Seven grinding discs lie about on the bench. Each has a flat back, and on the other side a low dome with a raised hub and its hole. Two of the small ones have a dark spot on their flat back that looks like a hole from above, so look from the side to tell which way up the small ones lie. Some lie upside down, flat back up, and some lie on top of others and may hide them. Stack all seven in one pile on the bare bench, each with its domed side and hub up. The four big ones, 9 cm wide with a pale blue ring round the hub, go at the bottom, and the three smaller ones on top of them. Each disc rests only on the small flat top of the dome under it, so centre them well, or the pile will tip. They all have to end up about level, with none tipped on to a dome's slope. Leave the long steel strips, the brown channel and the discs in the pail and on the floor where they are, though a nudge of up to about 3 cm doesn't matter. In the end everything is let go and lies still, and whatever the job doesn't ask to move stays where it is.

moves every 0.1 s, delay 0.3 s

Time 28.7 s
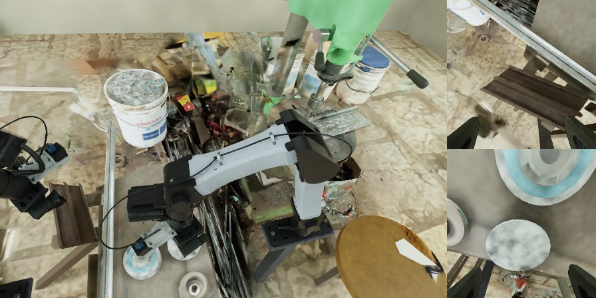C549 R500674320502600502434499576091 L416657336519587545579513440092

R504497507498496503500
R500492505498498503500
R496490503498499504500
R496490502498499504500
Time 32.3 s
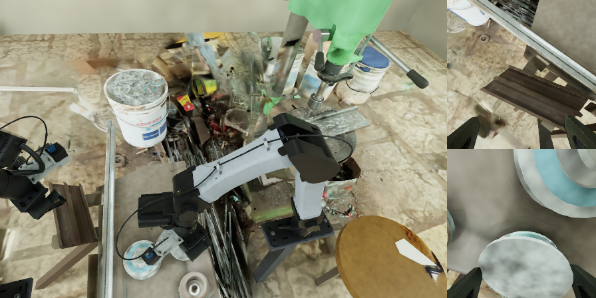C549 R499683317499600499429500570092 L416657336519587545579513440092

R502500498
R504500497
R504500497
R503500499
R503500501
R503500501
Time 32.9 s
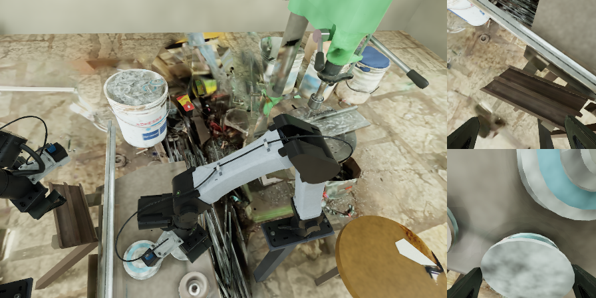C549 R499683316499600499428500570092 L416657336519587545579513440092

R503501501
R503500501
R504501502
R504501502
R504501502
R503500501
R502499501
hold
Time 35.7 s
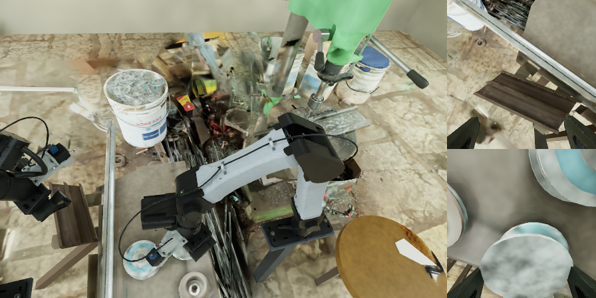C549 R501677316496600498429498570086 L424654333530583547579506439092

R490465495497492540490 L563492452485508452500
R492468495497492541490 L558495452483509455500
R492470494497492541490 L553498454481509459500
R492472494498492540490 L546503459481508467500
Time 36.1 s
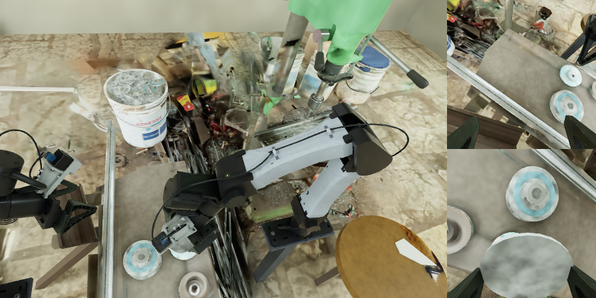C549 R494662315449585489434469569086 L447647324571553547567472431092

R492474494498492539490 L540507464481507474500
R493477493498492534490 L533514473483504482500
R495480493499493530490 L528514480486501487500
R494482494499494524490 L523512485489499492500
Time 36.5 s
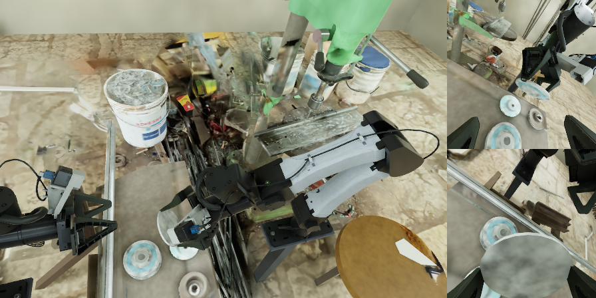C549 R489648313412544481456441568086 L466639311594514532534443425092

R492489496500495518490 L521510488491499495500
R492493497501496511490 L516508491493498498500
R492493498501498507490 L514504493495498499500
R494497499501499503490 L510498497497498498500
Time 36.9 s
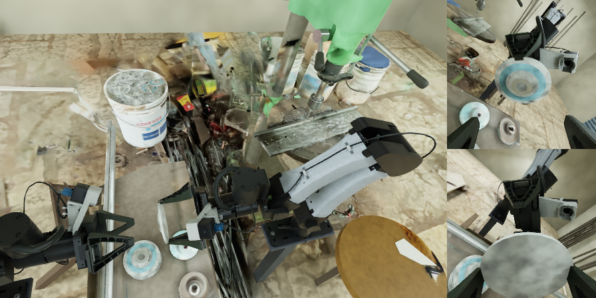C549 R487638311404507473476431568086 L476641305596502528522432430092

R495499501 L508494500
R495500501 L506493501
R495500501 L506493499
R495500501 L506493498
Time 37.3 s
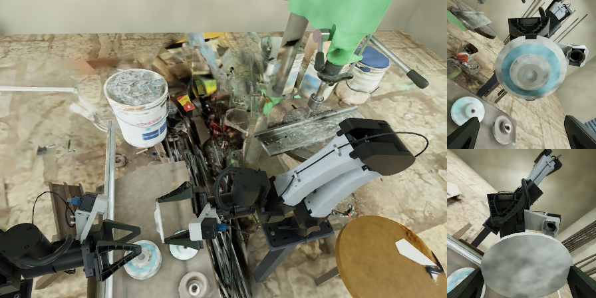C549 R486636310404503472478430568086 L478644303596504529524430432092

R495500501 L506493498
R496498501 L504495499
R496496501 L503498499
R497495501
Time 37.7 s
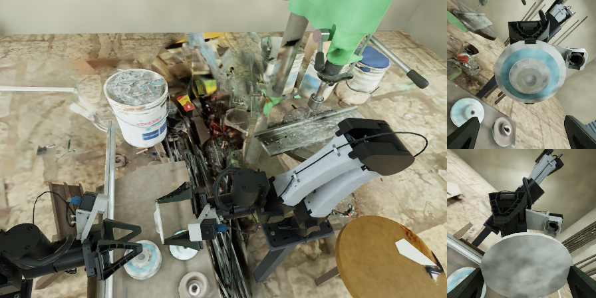C549 R486637310404503472477430568086 L479643303595503530523430433092

R497495500
R498495500
R499496500
hold
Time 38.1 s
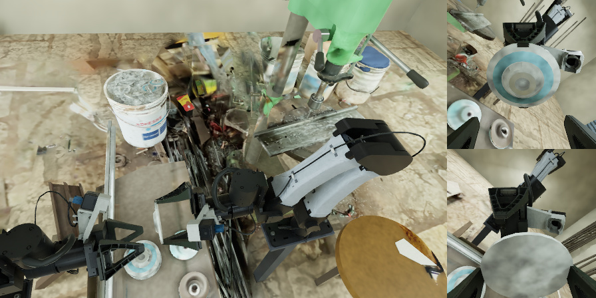C549 R486637310404503472478430567086 L479643303596502529522429433092

hold
hold
L509501501501500497500
L518502501502501494500
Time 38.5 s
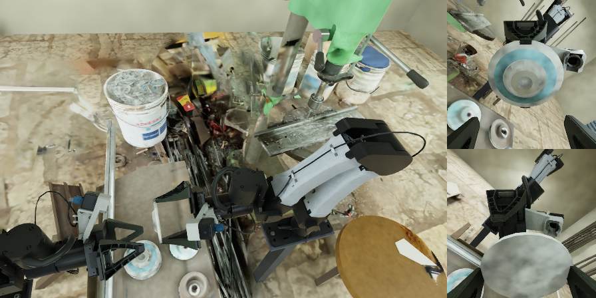C549 R485636310404502472478429567086 L479642303596502529522429433092

L522507503
L520509504
L513502503
L508499502
L502497506
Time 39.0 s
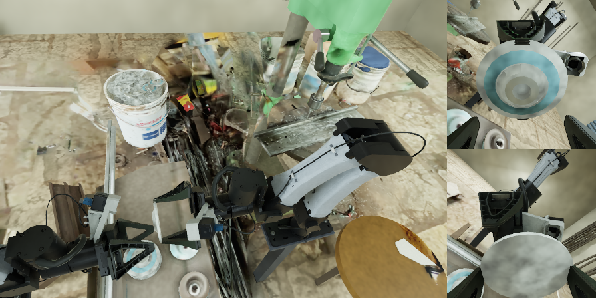C549 R485636310404502472478429568086 L486643304596497529518429432092

L498493509
L496491511
L494483513
L495481510
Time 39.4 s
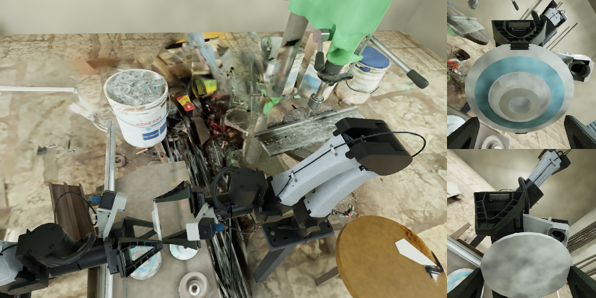C549 R485636310404502472478429568086 L489643305596498529519429432092

L495484508
L496488506
L496490505
L497493503
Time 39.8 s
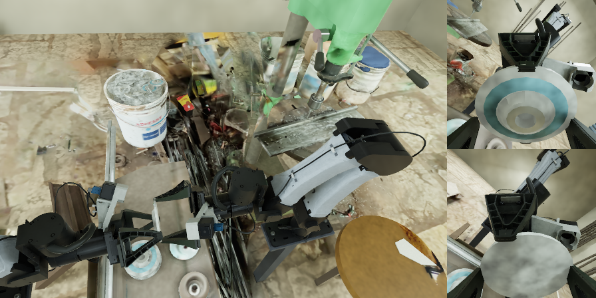C549 R485636310404502472479429568086 L487639309596498529519429432092

L497495501
L498496501
L498496501
L498497500
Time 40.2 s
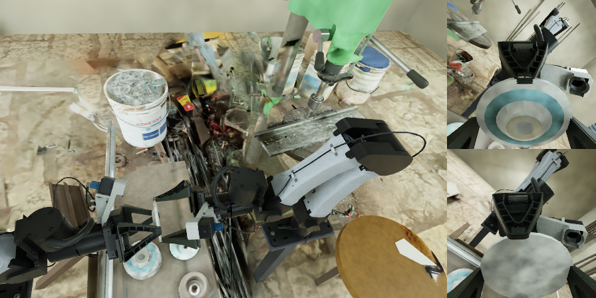C549 R485636310404502472479429568086 L487637310596497529519429432092

L499498500
hold
hold
hold
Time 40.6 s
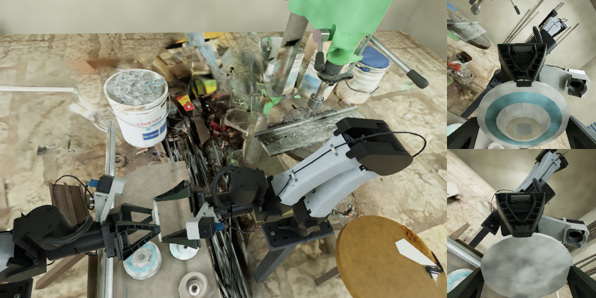C549 R485636310404502472479429568086 L486636310596496529518429432092

hold
L500500500500500500486
L500500500500500500486
L500500500500500500489
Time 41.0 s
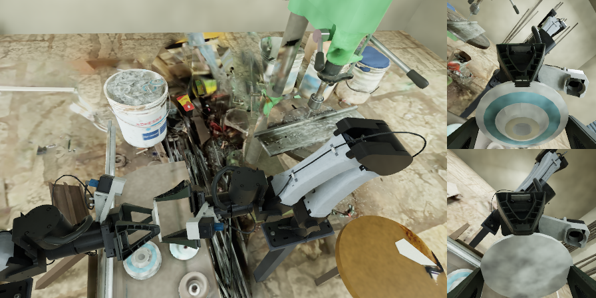C549 R485636310404502472479429568086 L486636310596496528517429432092

L500500500500500500490
R500501500500500500514 L500500500500500500490
R500501501500500500507
R500501500500500500505
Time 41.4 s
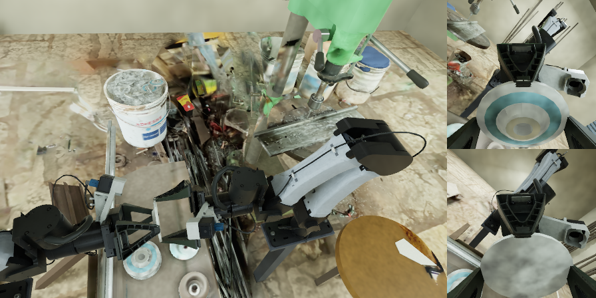C549 R485636310404502472479429568086 L486636310596497528518429432089

hold
R503501501 L497500499
R505501502 L494500498
R516504496501498498500 L487505496501502504490
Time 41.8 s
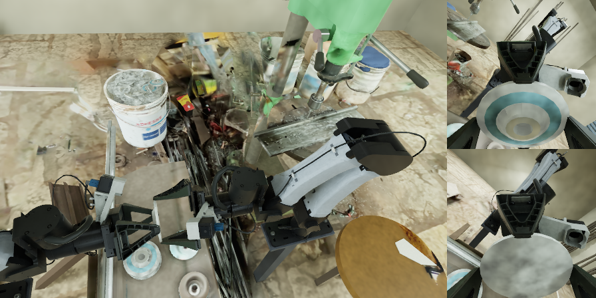C549 R485635310404502472479429568091 L486637310596497528518429432089

R525508490502497495500 L480513494502503509490
R531517468507491485500 L478524492505509519490
R532522448511485478500 L481530490508514527490
R527515439513482477500 L486528489512519532490
R519500438513481480500 L493516488515524531490
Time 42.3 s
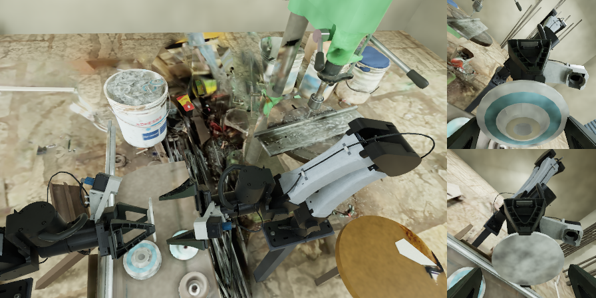C549 R492637306406510467470430565091 L482640310596508526524430433089

R513498446510485484500 L499506491518527530490
R511501453508488487500 L500506493519529531490
R508508466506494491500 L502512496519530532490
R505508475504497494500 L501519499519529534490
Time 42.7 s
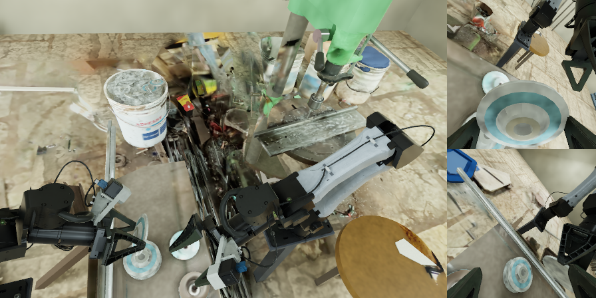C549 R502642285424542450436436543091 L475654307585552509541445427089

R501506487502501497500 L501523501519529535490
R499505495501502498500 L500526503519529536490
R498504499501502498500 L500527506518527534490
R498504499 L498529507517524533490
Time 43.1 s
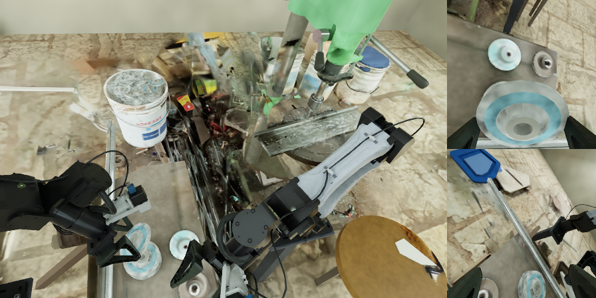C549 R505643275432550447429439534091 L472659305556583493536468412089

R499504499 L497529507515521528490
R499504499 L496528507514518525490
R500504499 L495525506511514519490
R500502499 L496523506509510514490
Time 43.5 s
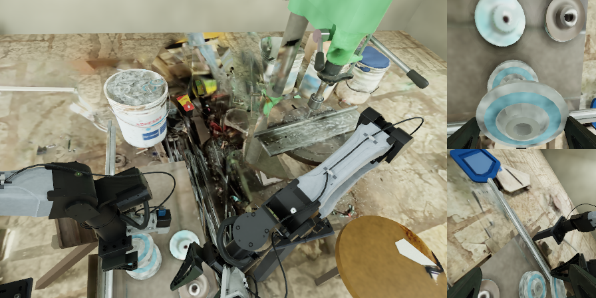C549 R505643275431550448429439535091 L471667304519598493521489403089

L497516505506507508490
L498510503504505506490
L499507501503504504490
L499507500503503503490
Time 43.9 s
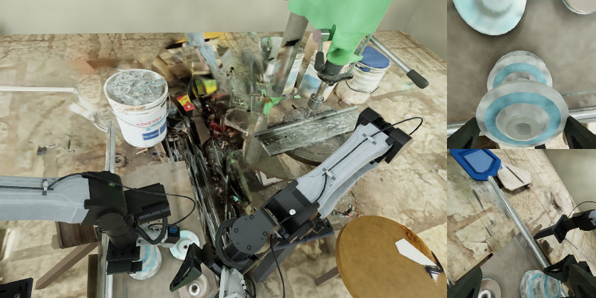C549 R505644275431552449428440535091 L470673305504600498512497401089

L498507500502503504490
L498507499502503504490
L499507500501503503490
L499504500
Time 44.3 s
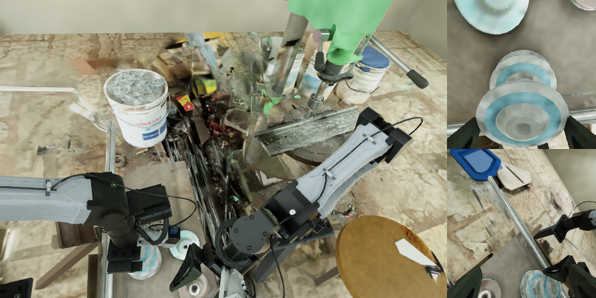C549 R505644275431552449428440535091 L470673306504600499511499401089

hold
hold
hold
hold
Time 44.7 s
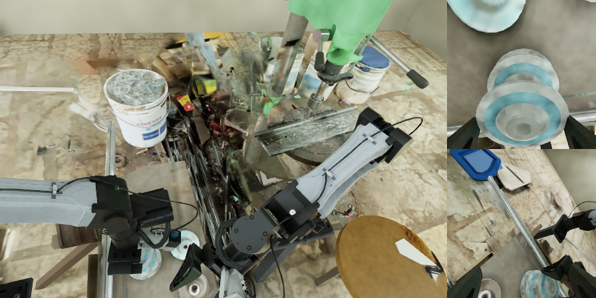C549 R505644275431552449428440535091 L470674306501600500509500400089

L505502499
L511504499
L512507500
L511509500
L508509501
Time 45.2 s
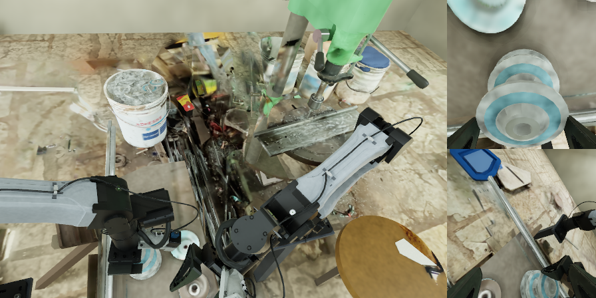C549 R505644275431552449428440535091 L471675306501600500508500400089

L508510501
L506509501
L503509501
L501507500
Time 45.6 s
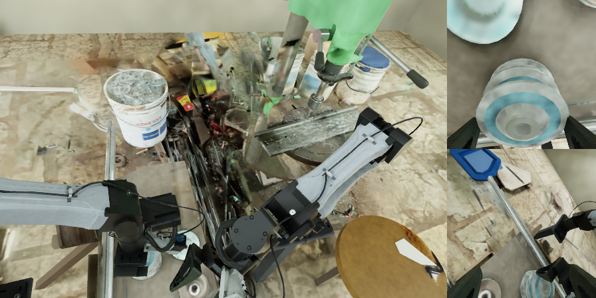C549 R505644275431552449428440535091 L473678306500600500507500400089

L499506499
L498506499
L498505499
L498505499
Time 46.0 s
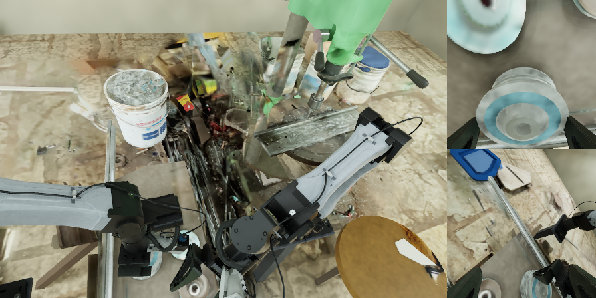C549 R505644275431552449428440535091 L474679306501600500507500400089

L497505498
L496505498
L496504498
L498502499
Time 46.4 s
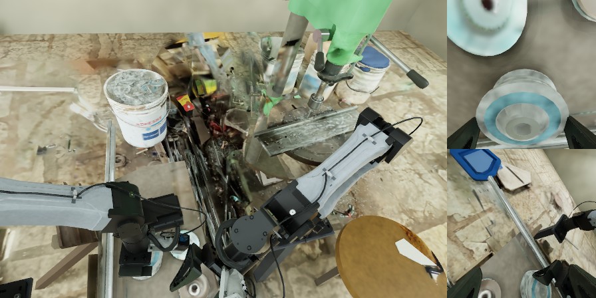C549 R505644275431552449428440535091 L475679306502600501508500400089

hold
hold
hold
L500500500500500500514
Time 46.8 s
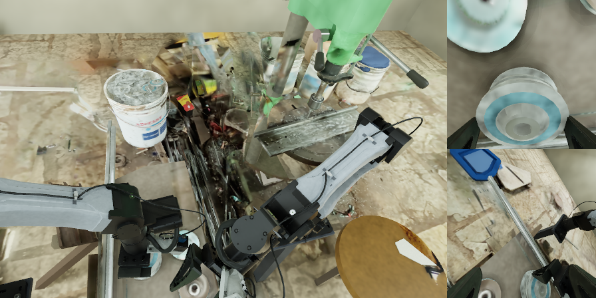C549 R505644275431552449428440535091 L474680306501600500509500400089

hold
hold
hold
L500496500
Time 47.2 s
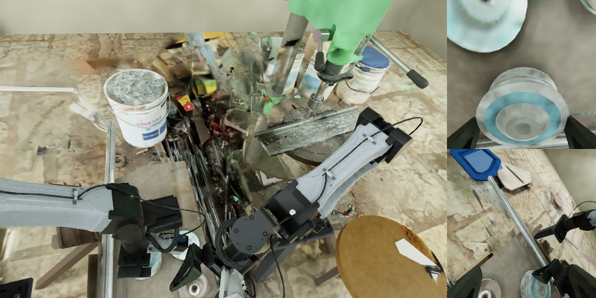C549 R505644275431552449428440535091 L474680306501600500509500400091

L500492500
L500484500
L501476500
L503464506502499494500
L506455511505497489500
R499506508502501497500 L498452522511493481500
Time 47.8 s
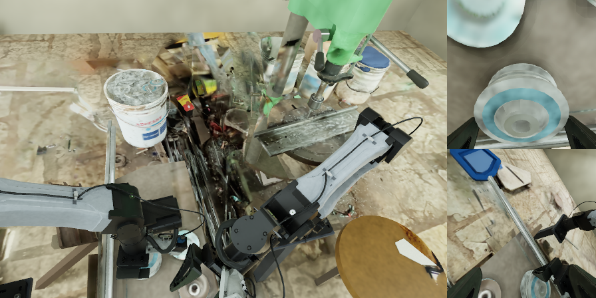C549 R505644275431552449428440535091 L471680305497600499509499400092

R497512516503501495500 L490454531516490474500
R495520529507501488500 L476464540519485470500
R492526541511502483500 L468473542520483470500
R492531548516501476500 L465479541521482470500
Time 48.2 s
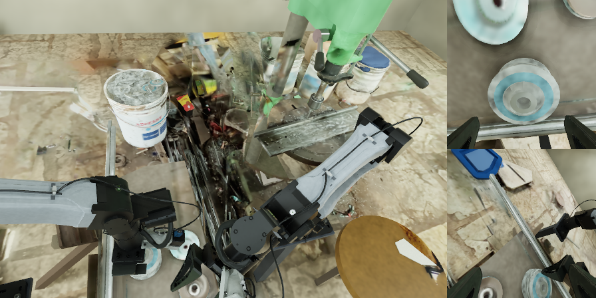C549 R505646277433555450426441534091 L472670309514599507513506401092

R491531550518500472500 L464481540521481470500
R489531550519500470500 L465483537519482473500
R488532550519500470500 L466485535517483476500
R489533547517499473500 L469488532514486480500
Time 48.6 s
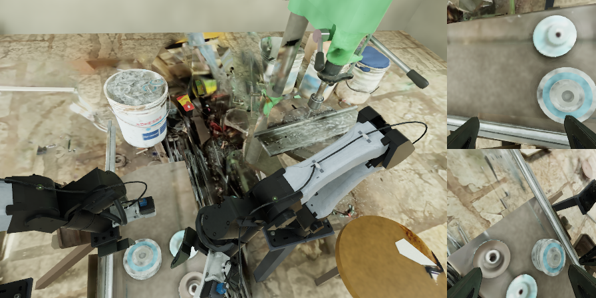C549 R504658294453582468413461529091 L464663323547581536536520409092

R489535546516499477500 L470489530511489483500
R491533540514499483500 L476491524507493489500
R493530535512499487500 L483491517505497493500
R496523528508499492500 L493491507503501496500
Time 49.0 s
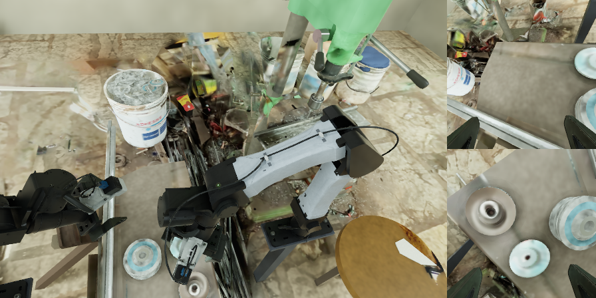C549 R502670309487598488404490526091 L454659335556558559558524422092

R497519523505499495500 L498491502502503498500
R499511516502499498500 L500491499502503498500
R500506510 L500492500503503499500
R500503507 L500492500503502499500
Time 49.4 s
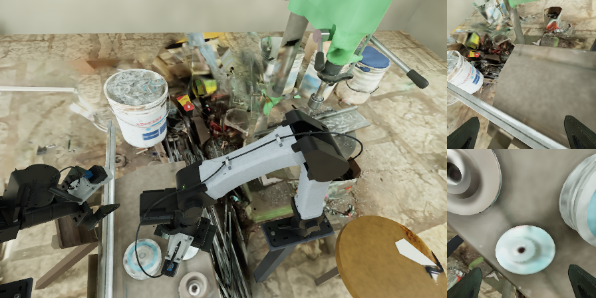C549 R500678317498600498403499526091 L449659339556554563563522425092

R500503506 L499492500502502499500
R500503506 L499494500
R500503506 L500496500
R500503505
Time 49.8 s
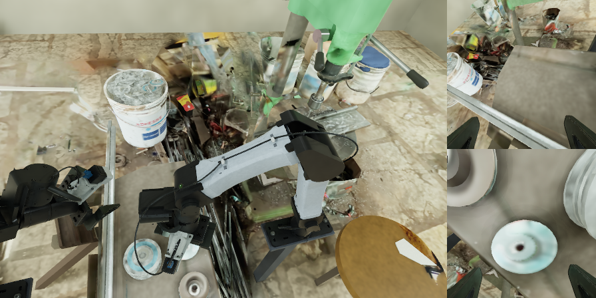C549 R500679318499600499403499525091 L450657339557553563562523425092

R500503503
R501503501
R502503501
R502502501
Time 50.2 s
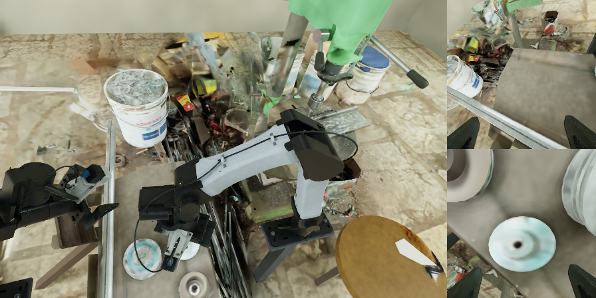C549 R499679319499600499403499525091 L450657338558552562561523424092

R502502501 L500498501
R502502500 L500498501
R502502500 L500498501
R502502500
R502501500
R502501500
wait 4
R500503496
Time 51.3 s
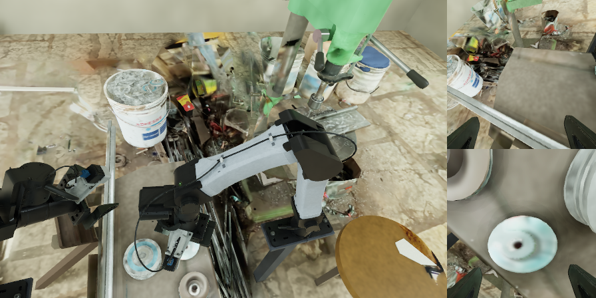C549 R499680320499600499403500525091 L449657339558552562561523424092

R500507492
R500510490
R501512490
R502511491
R502510493
R502507495
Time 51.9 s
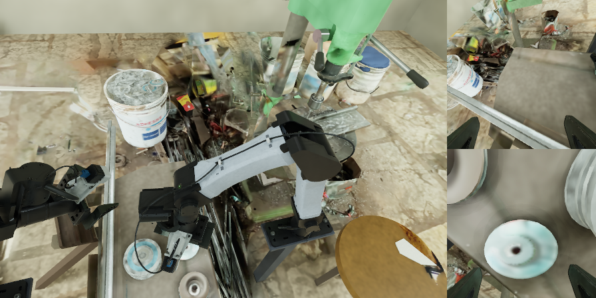C549 R499683319499600499403499525091 L449657339558552562561523424092

R501505495
R500503495
R500502495
R501501495
